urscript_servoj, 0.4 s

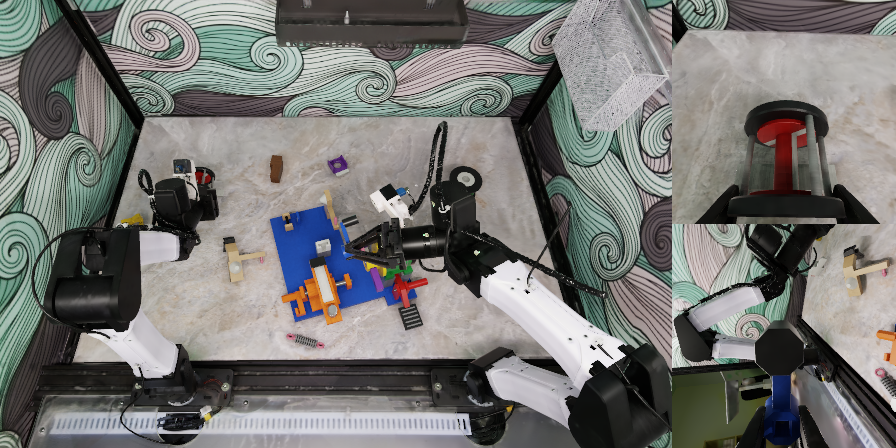R joints 27 68 44 -5 -61 58, 203 -36 254, -2 97 -24, 11 -23 -97, 22. L joints 4 101 38 30 -1 0, 440 328 72, 84 6 -53, 6 -100 -1, 64. Camera -90 0 890, 48 -1 -88, 0 -100 1
servoj([0.4685, 1.1889, 0.7606, -0.0909, -1.0667, 1.0208]) # right
rq_move(196) # right
servoj([0.0673, 1.7646, 0.6679, 0.5277, -0.0169, -0.0066]) # left
rq_move(82) # left

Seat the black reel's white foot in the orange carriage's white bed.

servoj([0.4889, 1.1977, 0.7269, -0.0706, -1.0503, 1.0303]) # right
rq_move(255) # right
servoj([-0.0133, 1.6173, 0.6316, 0.4709, 0.1256, 0.0343]) # left
rq_move(193) # left
